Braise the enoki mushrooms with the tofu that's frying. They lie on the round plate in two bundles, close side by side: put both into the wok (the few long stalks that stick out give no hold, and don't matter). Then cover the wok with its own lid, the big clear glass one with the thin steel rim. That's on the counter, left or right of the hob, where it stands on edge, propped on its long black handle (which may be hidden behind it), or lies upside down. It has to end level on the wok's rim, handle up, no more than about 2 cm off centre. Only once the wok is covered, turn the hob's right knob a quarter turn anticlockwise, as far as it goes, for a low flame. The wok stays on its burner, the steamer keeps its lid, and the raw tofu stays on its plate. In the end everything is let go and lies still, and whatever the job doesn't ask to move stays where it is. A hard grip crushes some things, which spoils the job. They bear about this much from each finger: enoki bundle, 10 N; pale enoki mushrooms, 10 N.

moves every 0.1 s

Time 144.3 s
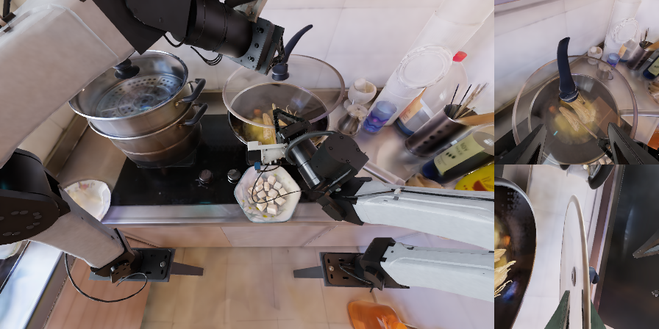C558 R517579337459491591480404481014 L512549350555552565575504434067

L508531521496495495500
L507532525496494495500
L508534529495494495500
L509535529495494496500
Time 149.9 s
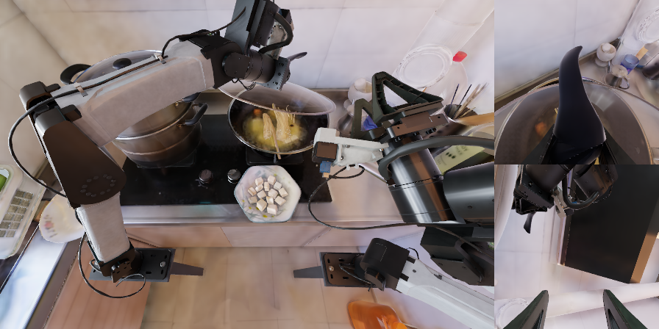C558 R549545314482474595482406471061 L524573370553553566580495440040

R501528519486507495500 L500495500
R488545520484502493500 L500497501
R486549521483502492500 L501497501
R485548520483501493500 L501497500
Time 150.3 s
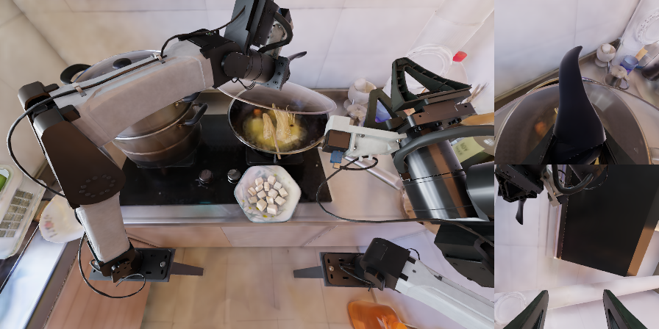C558 R551543314485474595481406472061 L524573370553553566580495440040

R485548520484501493500 L501497500
R487542518486501495500 L500497501
R490534513489501496500 L500497501
R494525508492500498500 L501497501
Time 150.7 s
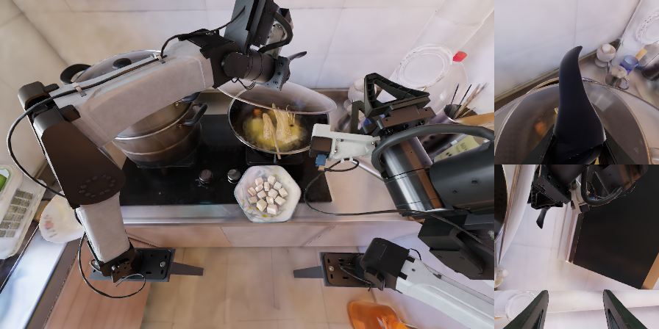C558 R548551318485485598476404482061 L524573370553553566580495440040

R497514504496500499500 L501497500
R499506501 L501497500
R499504501 L501497501
R499502500 L500497501
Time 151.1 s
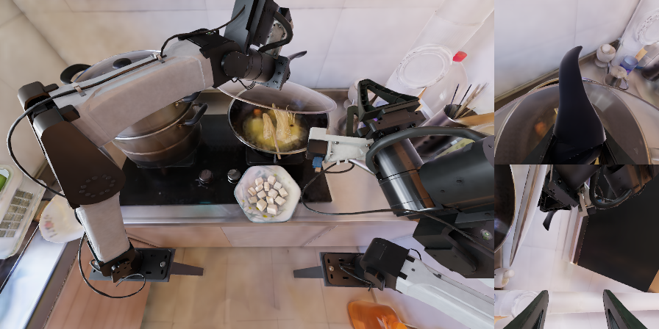C558 R548554319485488598477404484061 L524572370553553566580495440040

hold
hold
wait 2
L503508499506500498490
L505515499511500495490
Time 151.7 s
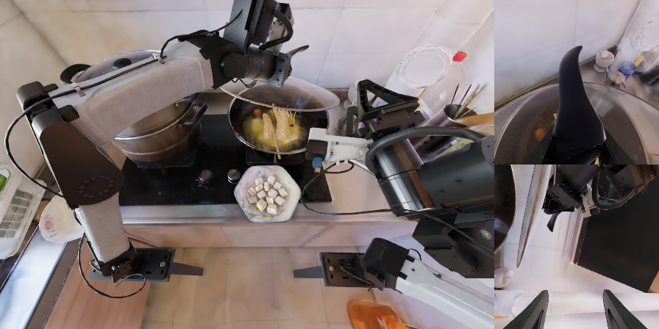C558 R548554319484488598477404484061 L525569372556545570580494440040

L503527496514500496490
L501543491511500500490
L504552491511500502490
L504553491509500503490
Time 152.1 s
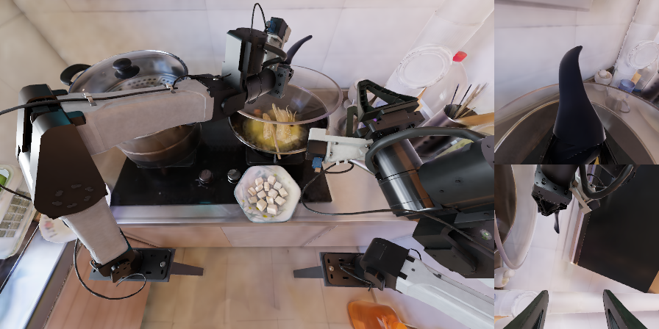C558 R548554319484488598476404484061 L527572372559524577580497440040

L501545492506500504490
L498539493504500504490
L497534495503500504490
L497535495502500504490
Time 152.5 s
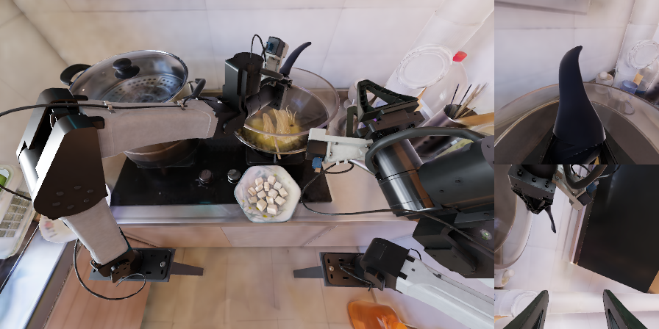C558 R548554319484488598476404484061 L527577371559516579580500440040

L497536495501500505490
L498537495500500505490
L498538495500500505490
L498538495500500505490
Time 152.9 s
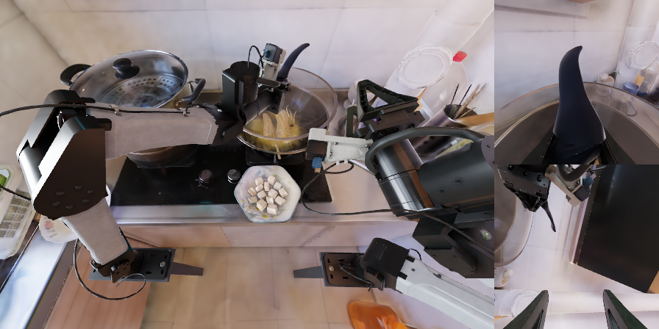C558 R548554319484488598476404484061 L526578370559512580580501440040

L499537496499500505490
L500537496497501506490
L501536497497501506490
L501536497497501506490
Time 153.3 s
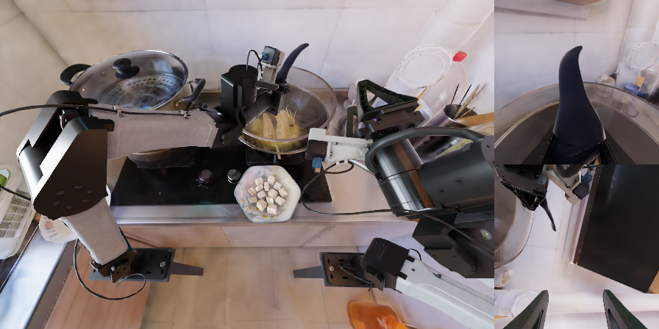C558 R548554319484488598476404484061 L525578370559510580580501441040

L501536497496501506490
L501536497496501507490
L502534497496501506490
L503525498497501505490
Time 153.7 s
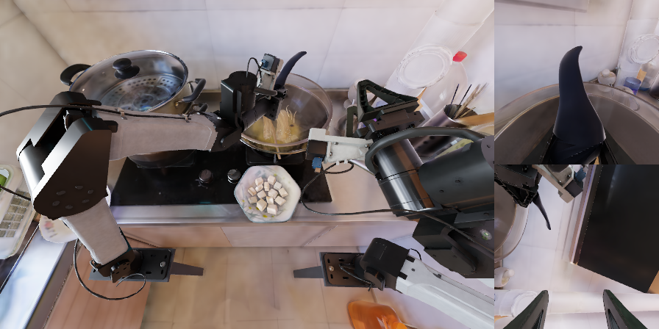C558 R548554319484488598476404484061 L524583369559513580580503440040

L504518500498501503490
L504513500
L503509500
L502504500
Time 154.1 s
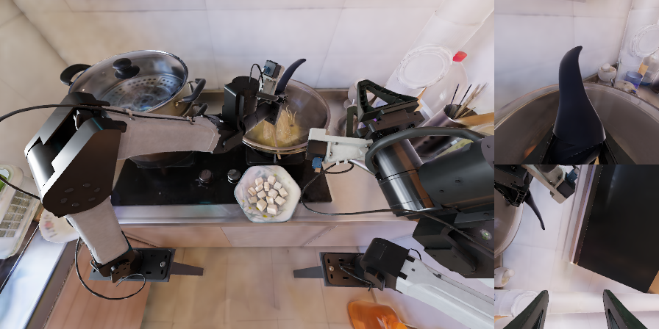C558 R548554319484488598476404484061 L525587369559516579580504440040

hold
hold
hold
L500505499
L500510499
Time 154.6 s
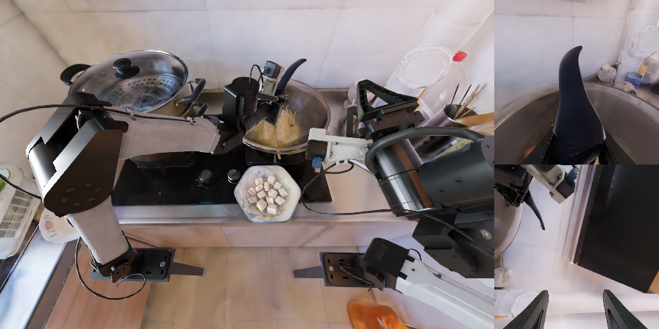C558 R548554319484488598476404484061 L525587369559514579580504440040

L500515499
L500519499
L500519499
L500515499
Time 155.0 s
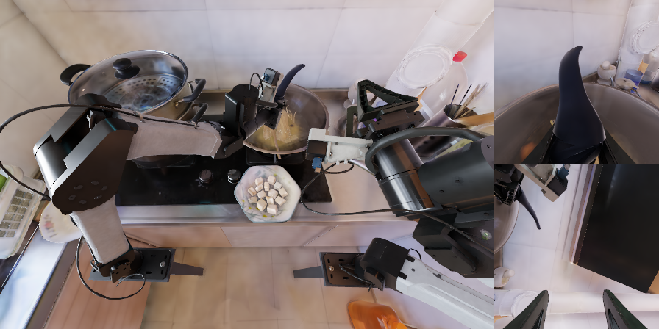C558 R548554319484488598476404484061 L525591369559515579580504440040

L500511499
L500510499
L500512499
L500511500
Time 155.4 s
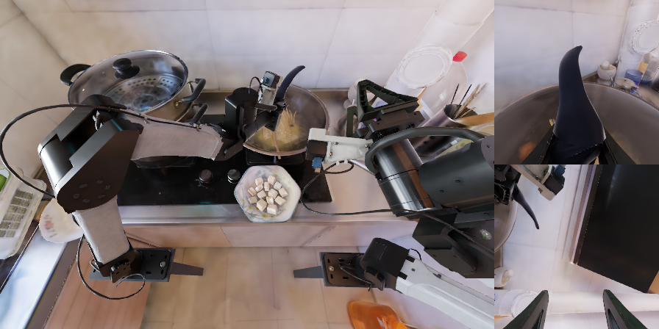C558 R548554319484488598476404484061 L525592369559514579580504440040

L500511499
L500510499
L500510499
L500510500
L500510499
L500510499
L500509500
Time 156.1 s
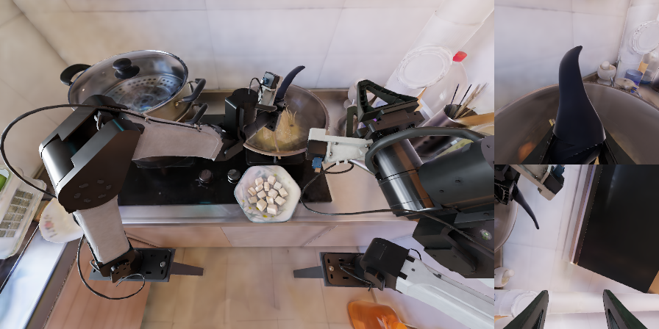C558 R548554319484488598476404484061 L525592369559513579580504440040

L500509500
L500509500
R500500500500500500493 L500507500498500501524
R500500500500500500493 L500505500498500501524
L500503499498500501521
L499505500497500503500
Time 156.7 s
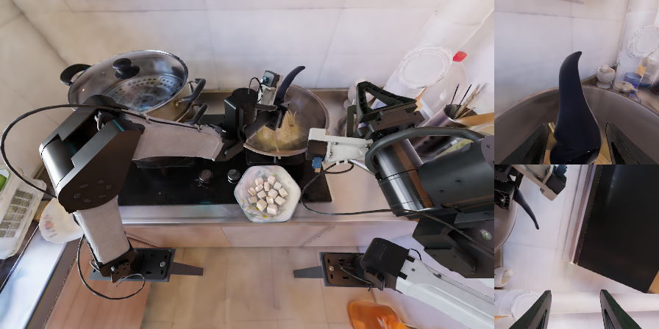C558 R548554319484488598476404484055 L526591369560511579580504440063

L490501489497499503500
L480497478497499503500
L477498474496499503500
L473501473496499504500
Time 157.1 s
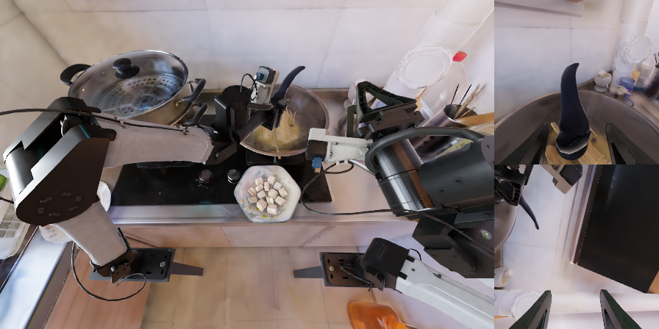C558 R548554319484488598476404484055 L522583363561507579579503439063

L471507473494498506500
L473515478493497507500
R497505503495501504500 L474505481494497506500
R493511505491501507500 L474500483493496506500
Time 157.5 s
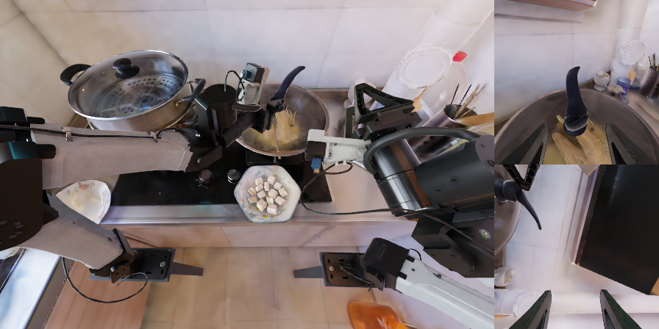C558 R547557319485492598475404488055 L515578355560509580580503440063

R492510505489502510500 L474498484493496506500
R492503503490503514500 L473492484495496504500
R493496502491504518500 L472494483494496505500
R494493502492505519500 L473500484493496506500
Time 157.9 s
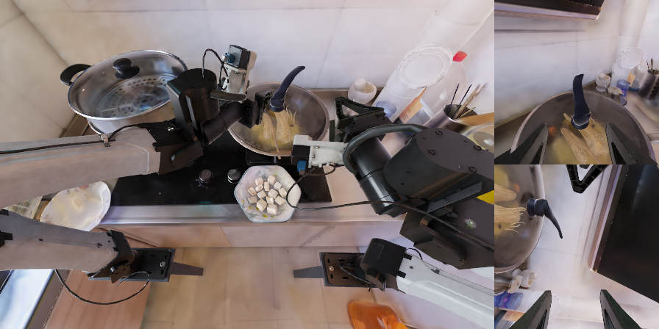C558 R543564321486507599480402504055 L507567349558510581581503442063

R494495502491506519500 L473499485494496505500
R493496502491506519500 L473497485494496505500
R491496502492506519500 L473497485494496505500
R490496501492507520500 L472494486495496504500
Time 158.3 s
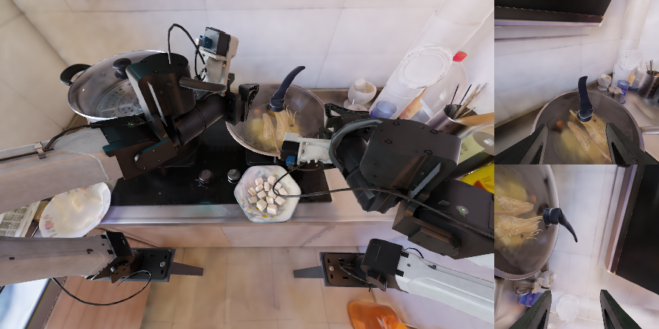C558 R539570321489520597490402519055 L498559343556512582583504444064

R488497501492507520500 L472489487496496503500
R488497501493508520500 L472487488496495503500
R487498500493508520500 L470483489497495502500
R486497500493509521500 L468481489497495502500
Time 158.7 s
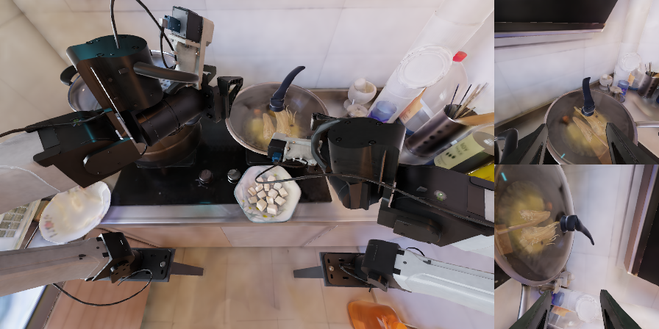C558 R534576321493533594500406533055 L490551337554513583584504445064

R485497500493509521500 L469481489497495502500
R484498500493510521500 L468482490497495502500
R483499499493510521500 L467483492497494502500
R482499500493510520500 L466486492497494502500
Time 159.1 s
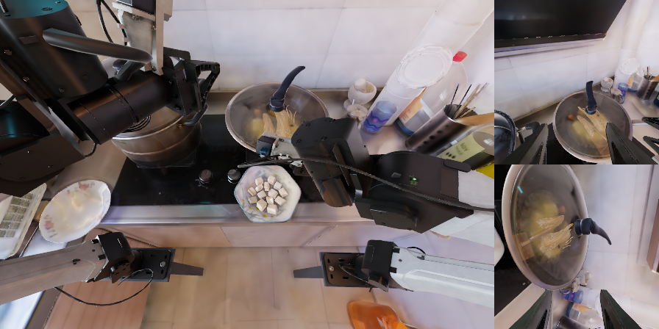C558 R530581321497544590513411544055 L480541331552512584585504447064

R480499499493511520500 L467485491498494502500
R479500499493511520500 L466486490497494502500
R478501498494511520500 L467487491497494502500
R474504497492512521500 L478496497497495502500
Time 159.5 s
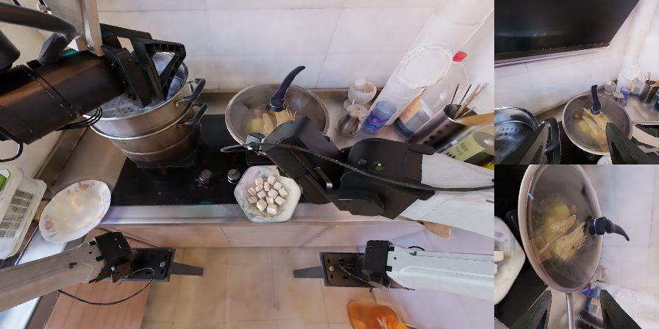C558 R525586320501554584527419551055 L470531325549509586587503450064

R470508495489513522500 L489505503496497503500
R466511494488515524500 L497515507495498505500
R464513493487516524500 L499518508494498505500
R463514492487518524500 L500519508494498505500
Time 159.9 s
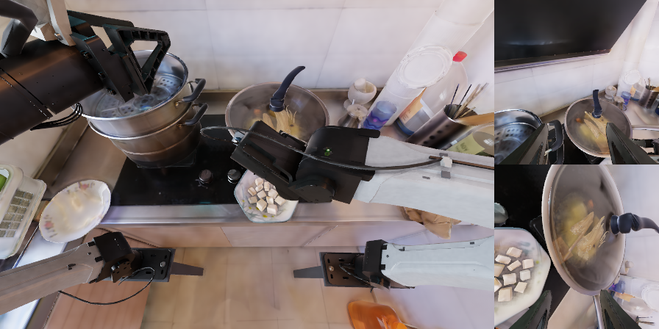C558 R517593318506566575544431558055 L467529324548507587587502451064

R463515492487518523500 L500519508494498505500
R463515492487519523500 L501515508495498504500
R464516492487519521500 L501511506496499503500
R464516492487520520500 L500506503
